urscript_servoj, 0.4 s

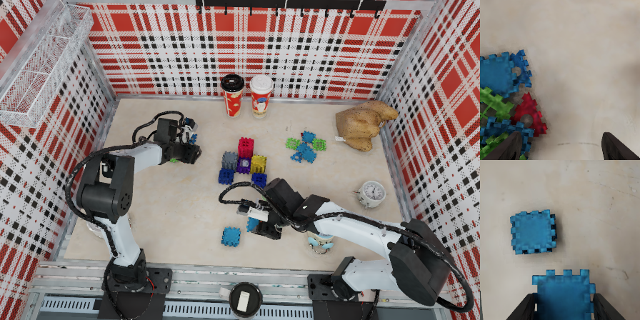R joints 49 74 38 -24 -15 -26, 161 -46 77, 11 55 -83, 98 -19 1, 49. L joints -9 107 62 -7 13 9, 446 193 52, 55 -32 -77, -42 -91 8, 65. Camera -169 -8 942, 54 2 -84, 4 -100 0
servoj([0.8571, 1.2844, 0.6697, -0.4260, -0.2704, -0.4515]) # right
rq_move(120) # right
servoj([-0.1559, 1.8590, 1.0757, -0.1230, 0.2290, 0.1645]) # left
rq_move(76) # left

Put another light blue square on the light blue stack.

servoj([1.0188, 1.2941, 0.6238, -0.3549, -0.2391, -0.3633]) # right
rq_move(154) # right
servoj([-0.0747, 2.0526, 1.3104, -0.0973, 0.1550, 0.0554]) # left
rq_move(74) # left
